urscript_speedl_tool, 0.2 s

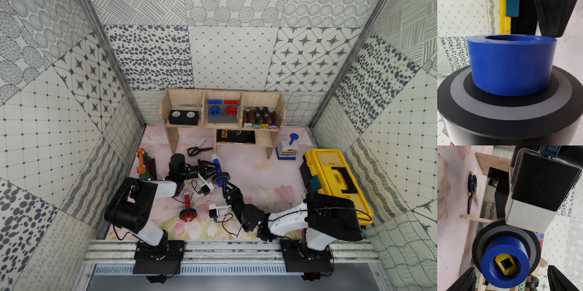R 38 698 336, -47 5 88, -17 -98 -4, 70. L 3 704 425, 97 10 24, -10 99 -3, 24. Camera 881, 1 78 62, 100 -1 0

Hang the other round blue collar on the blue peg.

speedl(in_tool([0.000, -0.002, 0.028, 0.00, 0.00, 0.00]), a=5) # right
rq_move(54) # right
speedl(in_tool([-0.003, 0.000, 0.000, 0.00, 0.00, 0.00]), a=5) # left
rq_move(255) # left
